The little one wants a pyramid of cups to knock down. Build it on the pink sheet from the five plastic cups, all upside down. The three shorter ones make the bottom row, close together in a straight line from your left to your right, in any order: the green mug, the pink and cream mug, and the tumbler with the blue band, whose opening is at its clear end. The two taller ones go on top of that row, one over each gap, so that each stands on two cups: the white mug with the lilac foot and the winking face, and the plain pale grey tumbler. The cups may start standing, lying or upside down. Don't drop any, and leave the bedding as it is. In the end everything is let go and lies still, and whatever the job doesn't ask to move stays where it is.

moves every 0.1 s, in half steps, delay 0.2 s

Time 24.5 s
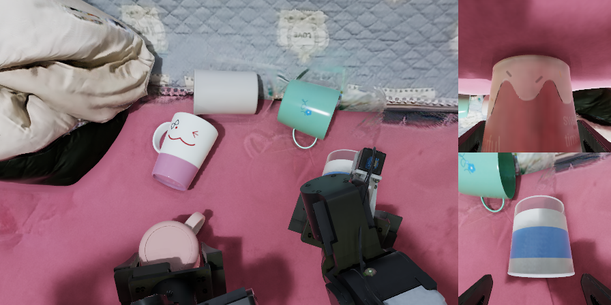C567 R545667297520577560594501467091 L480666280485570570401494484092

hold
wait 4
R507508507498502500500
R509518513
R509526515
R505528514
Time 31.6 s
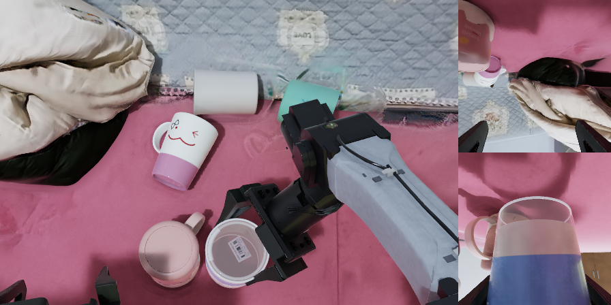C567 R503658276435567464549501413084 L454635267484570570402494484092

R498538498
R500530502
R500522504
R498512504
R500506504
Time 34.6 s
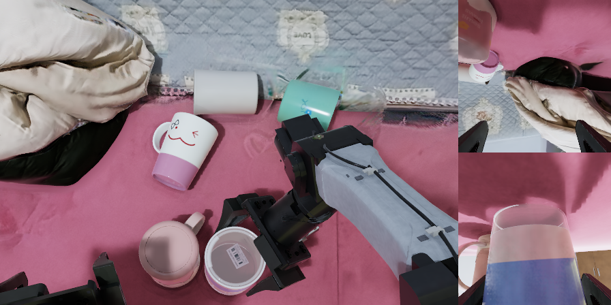C567 R503665274437567461549495413092 L455632272483573567404502474092

R530464539513500505500 L595472547444490417500
R542454544515498505500 L602476536446500403500
R557442549518496504500 L612470533453504392500
R566460560547482508500 L619464531463512387500
R571484566573468511500 L625454530469516382500
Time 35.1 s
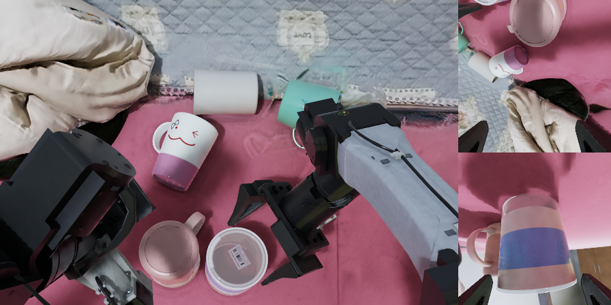C567 R509658278436566461547494412092 L467627287509590543421533448092

R573500565594454513500 L628448532479524385500
R575500567608446514500 L625454528483530389500
R572500561614442513500 L621452525489536405500
R570504556612440513500 L612450519490538421500
R568506556612440511500 L588454512492532442500
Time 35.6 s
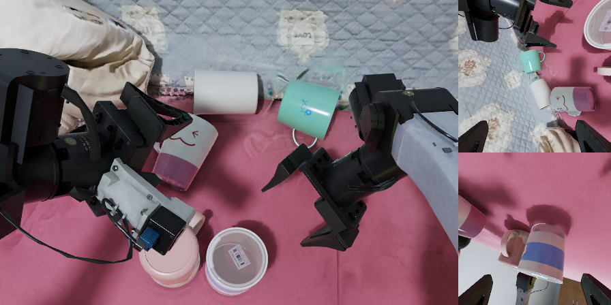C567 R522658291436575483561536429092 L488618302569562538457577452092

R564504556612440513500 L563464504490526461500
R558496557612438513460 L537478492490518477500
R554492557614438515460 L523486490493514487500
R552496561614438515476 L513486491495510490500
R552508559610440516493 L511486493497510492500
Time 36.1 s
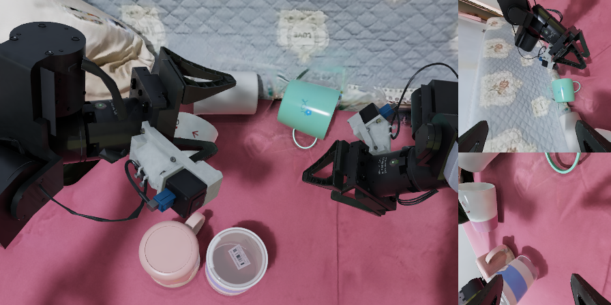C567 R536662305432572514571569490061 L501612307588538529477587456092

R554510561606440516500 L512488495499508494500
R557496573610442516500 L512488495499508494500
R558482581610450514500 L510488497502506496500
R556478577606456512500 L508488497502504496500
R544474558587466510500 L504488500
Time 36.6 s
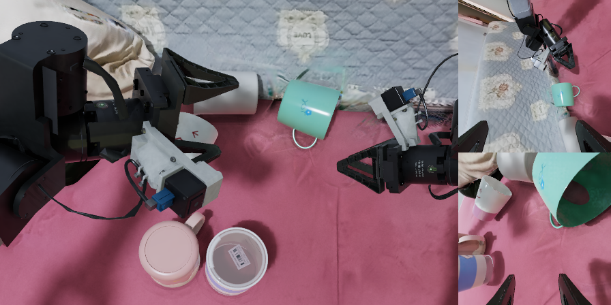C567 R548668316419553525557564552046 L502612306589537526478586455092

R534476545573474507500 L504488500
R523474532555484505500 L502492500
R516478525540492502500 L502494500
R514480519526498503500
R513482515518502504500
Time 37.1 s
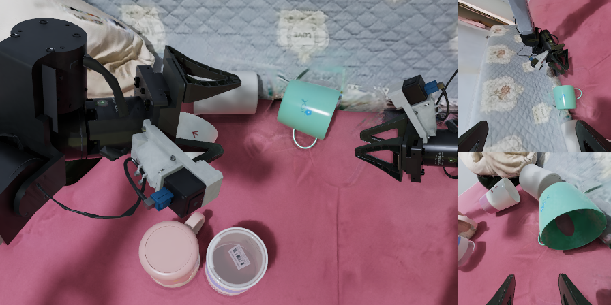C567 R553668323411538524540542581046 L502611306590535524478587456092

R513484515515502505500
R513486513510504503500
R511490511508502503500
R507494505
R504496504
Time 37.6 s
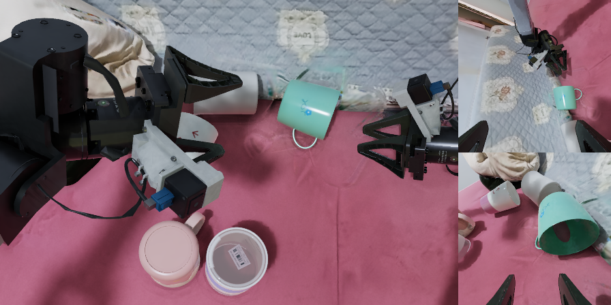C567 R555666325410536527539536585046 L503611306591535524478587456092

hold
hold
hold
hold
R482506502
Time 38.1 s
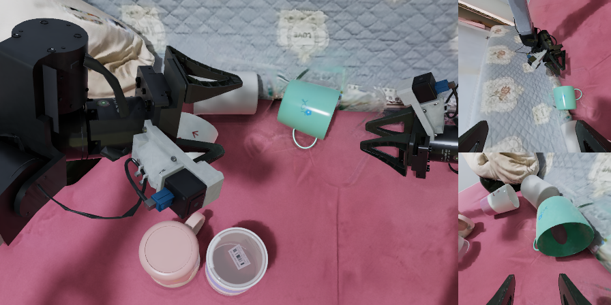C567 R555665325410534528539534585046 L503611306591535524478587456092

R464510503498498500500
R440518506494498503500
R420518506488498505500
R412512506486498505500
R418500506485502508500
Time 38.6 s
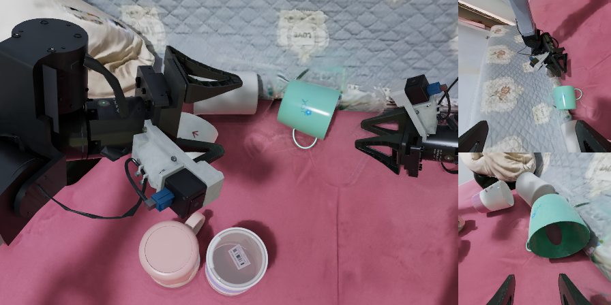C567 R553670328411535530540529587046 L502611306590535524478587456092

R432490507486504505500
R442482504484504506500
R454480502486504505500
R462480502490502503500
R474478497492502503500
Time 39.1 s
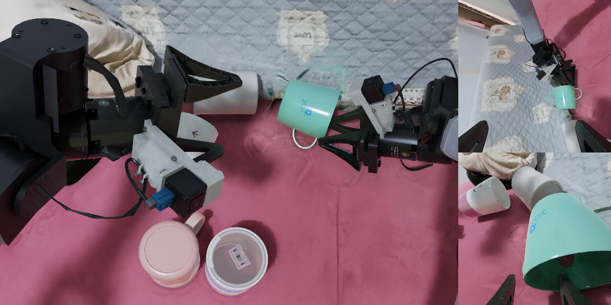C567 R541675332410534529540531587046 L502611306590535525478587456092

R479476494
R481476494
R483474494
R483474494
R485478495
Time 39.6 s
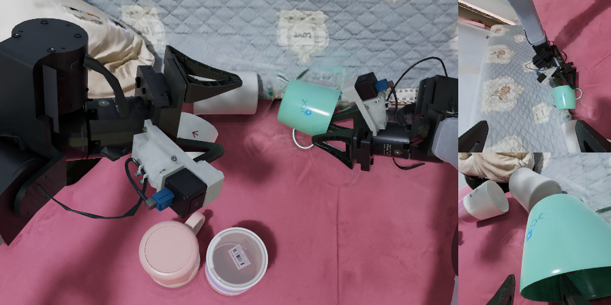C567 R538676333410533529541535584046 L502611306590535525478587456092

R492486499
R496498498
hold
hold
hold
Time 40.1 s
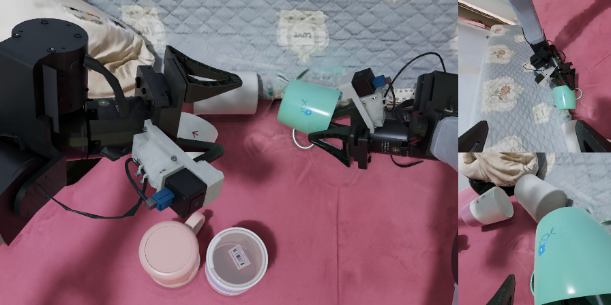C567 R537672332410533529540535585046 L502611306590535525478587456092

hold
R500502500500500498460
R500500500500500498460
R500500500500500500478
R500498500500500500494
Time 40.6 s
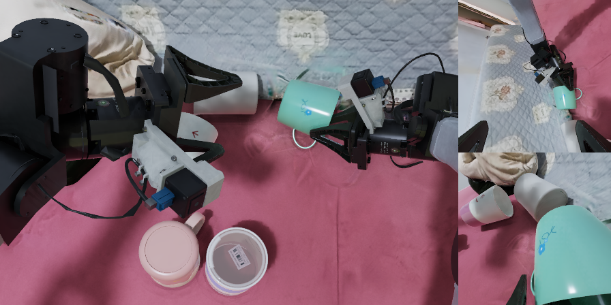C567 R536673332410534529540535585014 L502611306590535525478587456092

R500498500500500500495
R500498500500500500495
R500476482502500500495
R501456464506500497495
R491428445533498485495
R484412437562494472495
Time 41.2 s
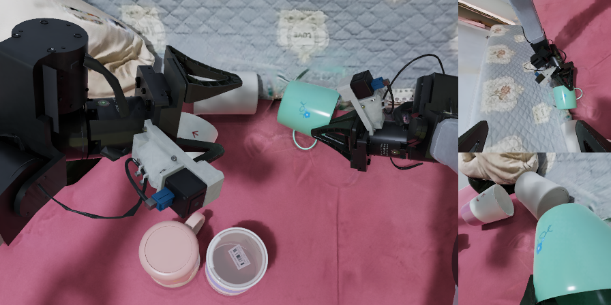C567 R536671329411535528541536584006 L502611306590535525478587456092

R480410438581492462495
R478418440586492458495
R483432443588496457495
R485438445588500457495
R487434447587506460495
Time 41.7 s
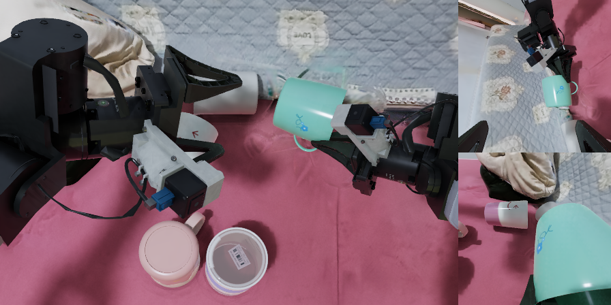C567 R532652317417534543540483590006 L502611306590535525478587456092

R487430449587508462495
R490428455575512467495
R492432461566514472495
R498450476544514480495
R503470492527514485495
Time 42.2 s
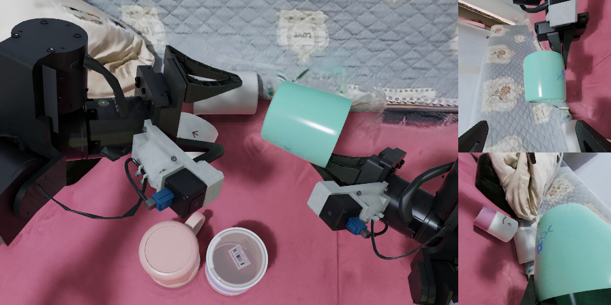C567 R527632304424518562529424558006 L502610306590535525478587456092

R509494505511512491495
R509506511504510496495
R509512511500508496495
R507512511500506498495
R507512509
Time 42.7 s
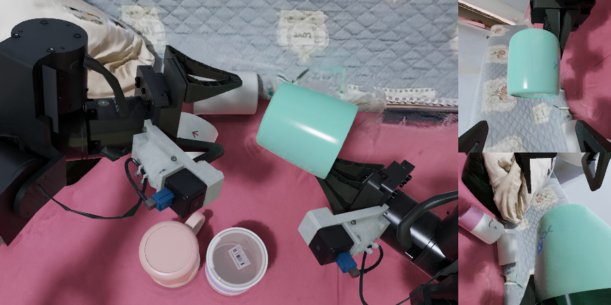C567 R526625300427512568526413542006 L502610306590535525478587456092

R507512509
R505512510
R505510508
R503506506
R502504504
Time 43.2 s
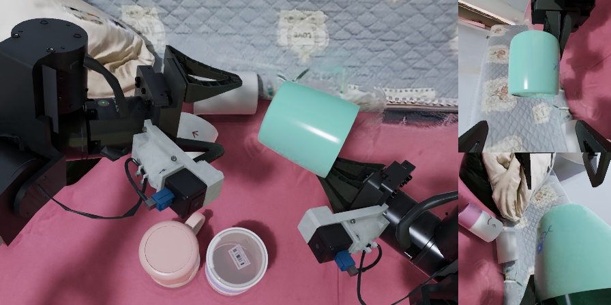C567 R527626301429512569526413542006 L502610306590535525478587456092

hold
hold
hold
hold
L516508500500504500500
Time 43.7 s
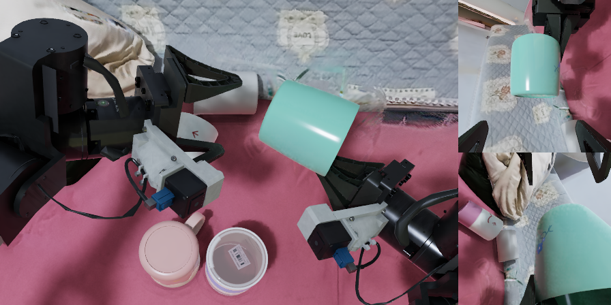C567 R527626302429512570526413542006 L502610306590535525478587456092

L532518501498506500500
L555530507498508502500
L568546514494508503500
L556546519492502505500
L540538518492498505500
L530528519494496503500
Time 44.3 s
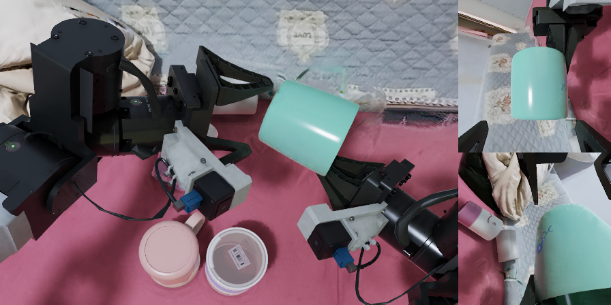C567 R527627302429512570526413542006 L512612306592533520477589460092

L530526517496496502500
L530534517494496505500
L530536517494496505500
L526532516494496505500
L519528514494496505500
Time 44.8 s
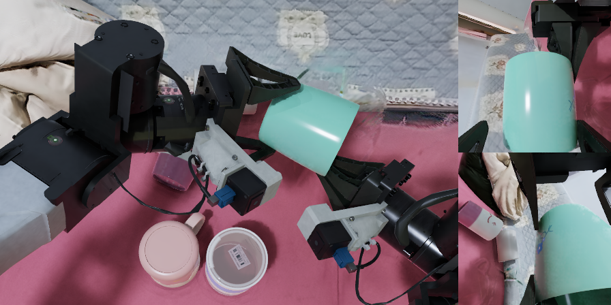C567 R527627302429512570526413542006 L518614307593533520477589460092

L513524513496496502500
L507522513496496502500
L505524510496496504500
R498500496 L505524510496498504500
R498500496 L503524510496498504500
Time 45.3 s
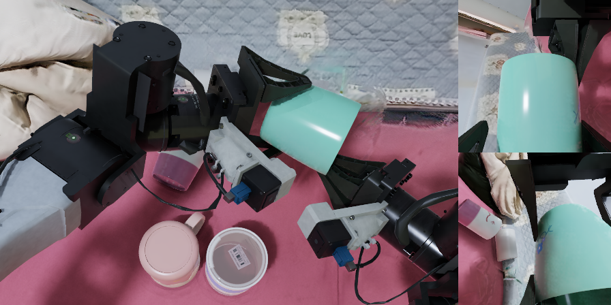C567 R527626302430512570526413541006 L521615308592533520478588459092

R498500496 L503522508
R498500496 L503518506
L500512504
L500506502
hold
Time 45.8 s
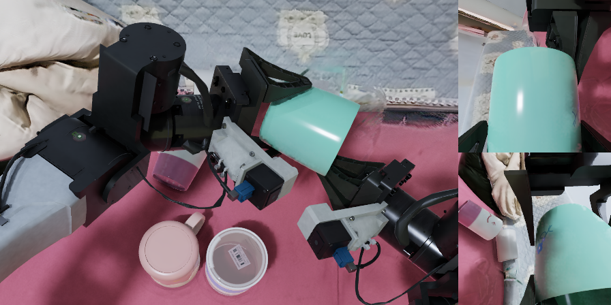C567 R527627302429512570526413542006 L521617309592534521477588458092

hold
hold
L500502500500500500460
L500502500500500500460
L500500500500500500460
L500500500500500500460
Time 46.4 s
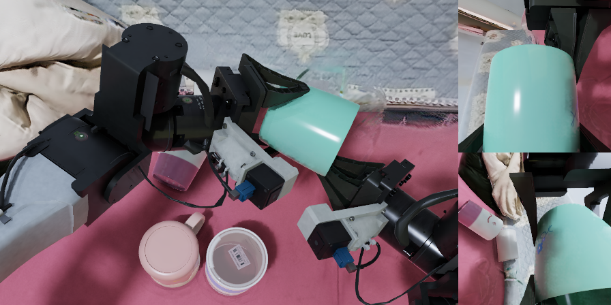C567 R527627302429512570526413542006 L521618309591535521477587457080

L500500500500500500460
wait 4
R500498500500500500540
R500498500500500500540
R500500502500500500525
R500502504
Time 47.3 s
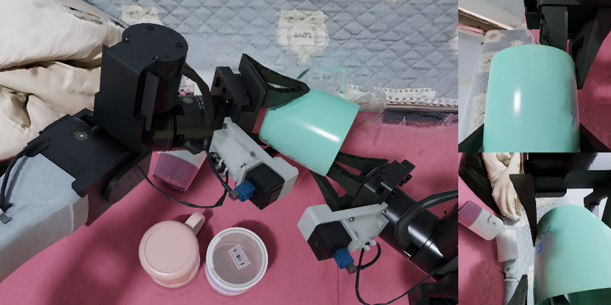C567 R527626301429512570526413542032 L521618309591535521477587457080

R500504504
R500504504
R500504504
R520498494500504498500 L471496517500498500490
R539492484502506498500 L441494536500496498490
R554484461502504498500 L418484528474484497490
R563482440502498498500 L409474511447474493490
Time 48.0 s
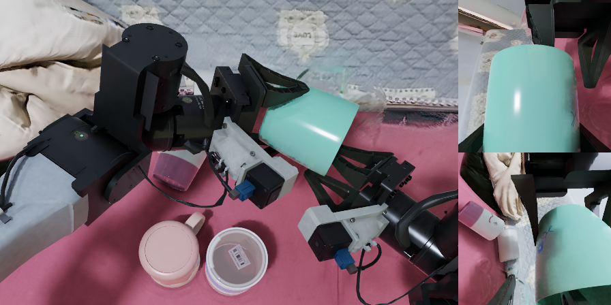C567 R528627301430513570526414543045 L520618310591535521477587457080

R530508481492488497500 L410456485424464485490
R493532531483476496500 L407436473414456478490
R474550587471474493500 L407440469403448475490
R469556617467478489500 L409450469399442474490
R464550630469478487500 L414464466397438474490
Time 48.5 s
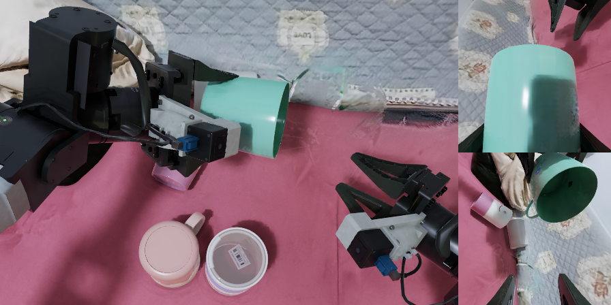C567 R536632300429523566526421555045 L501618312585546525491560421080

R467552636468482485500 L418470466395436472490
R467556634468484483500 L420476463397432472490
R464558632468484483500 L424482463397430470490
R462558626468484485540 L428490461399428470490
R461560620471484487540 L432498460401426469490
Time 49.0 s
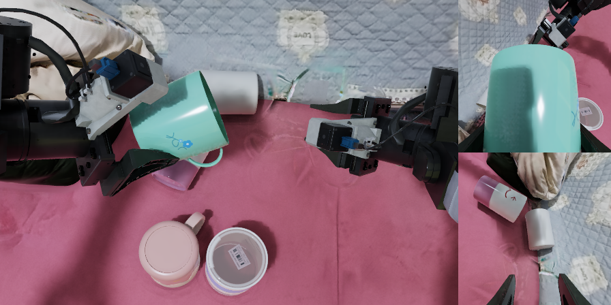C567 R529648325422546542514447584045 L483617305579556526535495406080

R461558600477486490525 L436508460401426469490
R462554586481488492507 L440520458399424470490
R469536551487490493500 L445536455398422468490
R475520529493492495500 L449548453396420468490
R483504512 L455554452396420468490
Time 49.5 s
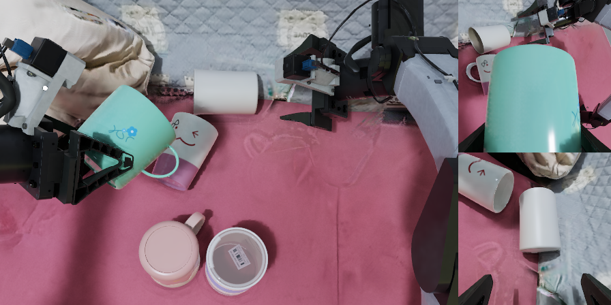C567 R523661345423560521503471596091 L468620299574562527567440456080

R489498511 L461556453397418470490
R491500507 L468562455399416470490
R490504505 L472564455399414470490
R490506503 L475570454399414472490
R490506503 L477574454399414472490
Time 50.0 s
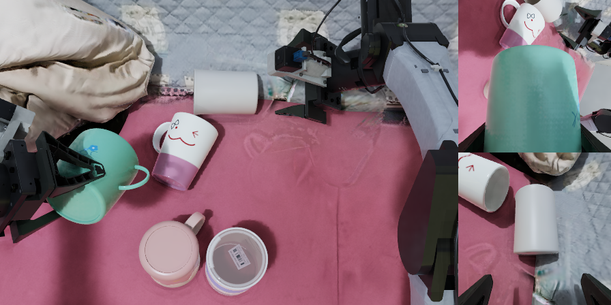C567 R521662347423561519501473596091 L458633291570567523555428543080

R492504503 L484580455399412474490
R494502503 L486582459401412475490
L494582462405416477490
L499582464410420479490
L503564472428434483490
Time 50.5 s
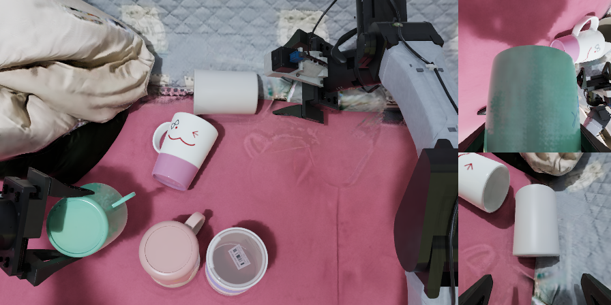C567 R520663348423562518500472596091 L455646285570569518514462591080

L506546477442448485490
L504528482461466490490
L502518482473480495490
L502514482483488496490
L502514484488494497490
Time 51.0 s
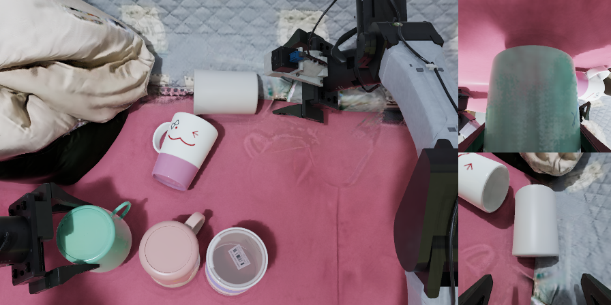C567 R520663348423562518500472596091 L455655284569570519480494598080

L502514484490496497490
L502512484492498499490
L503510486494498499490
L501506492
L501502494
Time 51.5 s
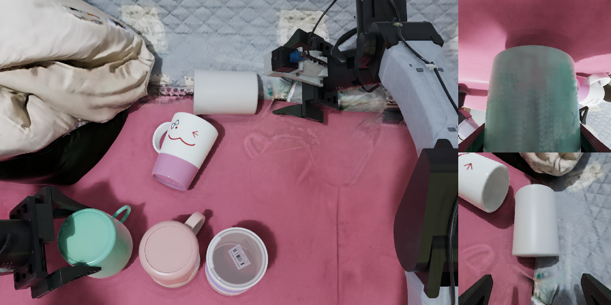C567 R520663348423562518500472596091 L455656282569570517476499597080

hold
hold
hold
hold
hold
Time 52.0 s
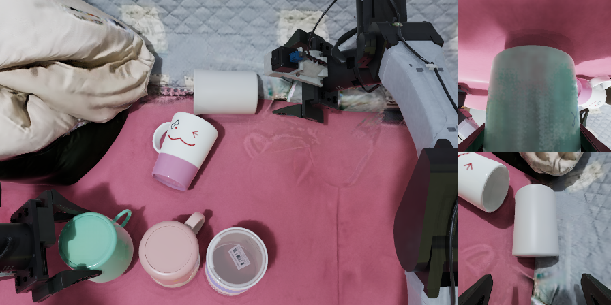C567 R520663348423562518500472596091 L456657281569570517476500597080

hold
L508508497
L518520494498502500490
L516530494
L508538497496498502490
L500534500
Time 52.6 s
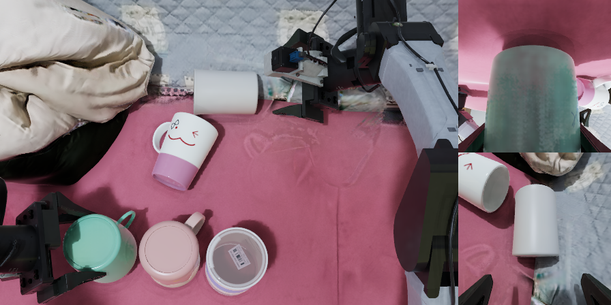C567 R520663348423562518500472596091 L457659281570570517477499597080

L498528502496496502490
L498518502
L498512500
L500510498
L500510498
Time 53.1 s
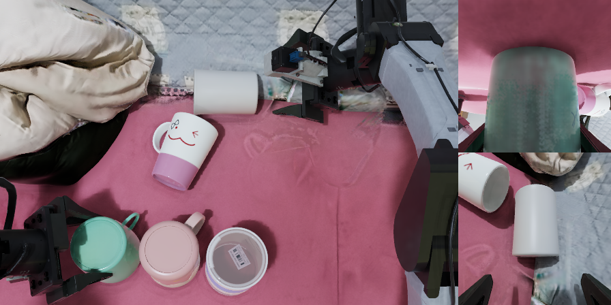C567 R520663348423562518500472596091 L458663282569570519475498597080

L500510498
L500510498
L500510498
L500510496
L500510496498502502514
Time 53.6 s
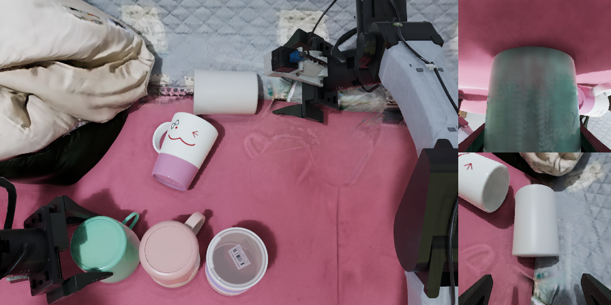C567 R520663348423562518500472596091 L458663282569570519474499597080

L500510496498502502513
L500508496498502502511
hold
L498498504
L498496504
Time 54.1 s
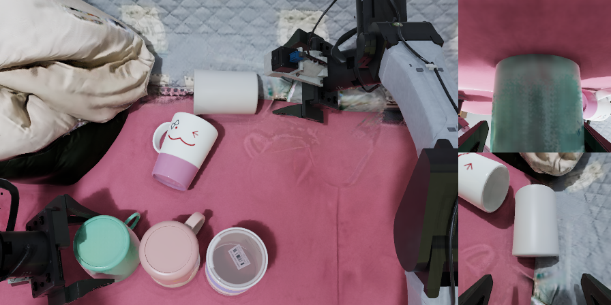C567 R520663348423562518500472596091 L458665281569571518475500597092

R488506499498500502500 L500496504
R474514500 L500496504
R458528502 L500496504
R448540503494502505500 L500496504
R458544498488502503500 L498496504
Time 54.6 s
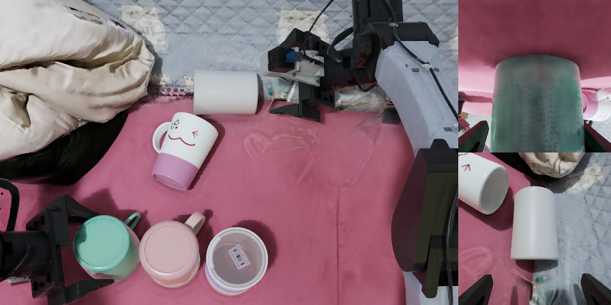C567 R518663349423561519499470595091 L458665281568571518475500597092

R471544493486504501500 L498496504
R482538496488506501500 L500496504
R484528502492506501500 L500496504
R482532498492504499500 L500496504
R480538496490504499500 L498496504
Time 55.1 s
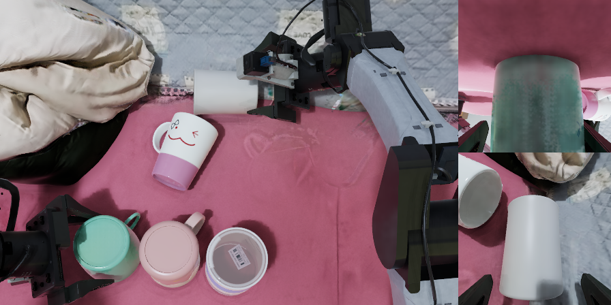C567 R509668351422559518499469595091 L458665281568571518475500597092

R480536498492504499500 L498496504
R482530500494504499500
R488526499494506499500
R492524499494506499500
R498522496492506499500
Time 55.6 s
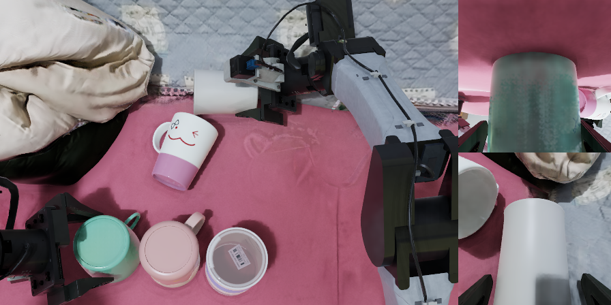C567 R504672351421559517498470595091 L458664282568571518475499597092

R501522494492504499500
R503522494492504499500
R503520494494504499500
R503516494494504499500
R503516494494504499500
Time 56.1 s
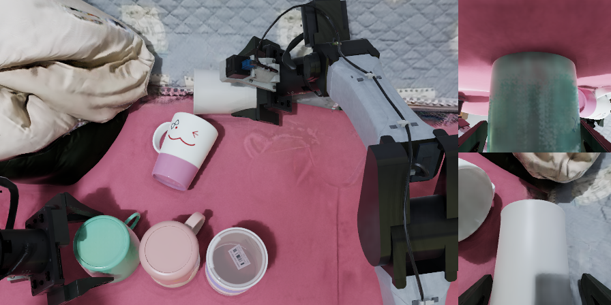C567 R503673352421559518499470596091 L458664282568571518476499597092

R503514494
R502508496
R502504498
hold
hold
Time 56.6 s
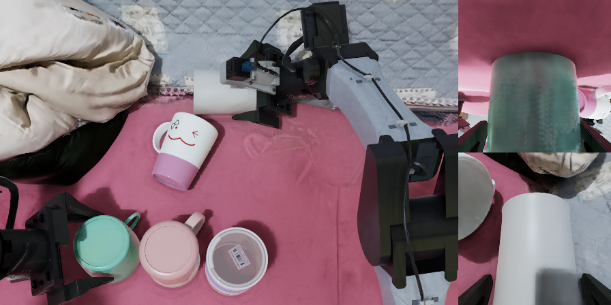C567 R504675351422560518501473596091 L458664282568571518476499597092

hold
hold
R500498500502498500460
R500496500502498500460
R500496500502498500460
R500496502502498500460
